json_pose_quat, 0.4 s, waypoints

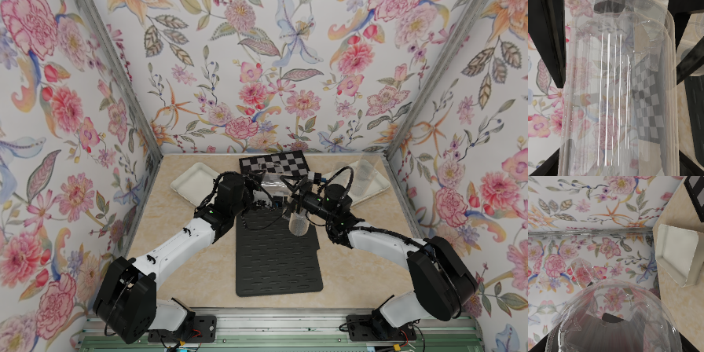R 361 -6 264, 60 80 -3, -5 -1 -100, 73. L 379 57 262, 78 -54 -32, -38 1 -93, 75. Camera -121 59 901, 64 -1 -77, -1 -100 0
{"right": {"position": [0.361, -0.006, 0.264], "rotation": [0.663, -0.678, 0.238, -0.209], "gripper": 0.073}, "left": {"position": [0.379, 0.057, 0.262], "rotation": [0.213, -0.449, 0.678, -0.542], "gripper": 0.075}}

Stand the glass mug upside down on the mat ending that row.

{"right": {"position": [0.367, -0.007, 0.269], "rotation": [0.666, -0.670, 0.245, -0.217], "gripper": 0.032}, "left": {"position": [0.378, 0.057, 0.262], "rotation": [0.212, -0.450, 0.678, -0.540], "gripper": 0.035}}
